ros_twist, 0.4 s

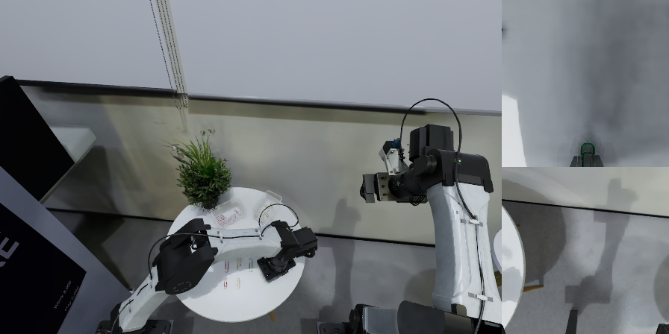R 270 -352 312, 49 -1 -87, 0 -100 1, 92. L 175 -87 13, 7 4 -100, 48 -88 0, 7. Camera -123 -11 806, 70 0 -72, 1 -100 1

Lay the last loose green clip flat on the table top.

right_twist: {linear: {x: 0.000, y: 0.000, z: 0.000}, angular: {x: 0.00, y: 0.00, z: 0.00}}
right_gripper: {position: 0.092}
left_twist: {linear: {x: -0.020, y: 0.060, z: 0.071}, angular: {x: 0.07, y: 0.02, z: -1.13}}
left_gripper: {position: 0.002}
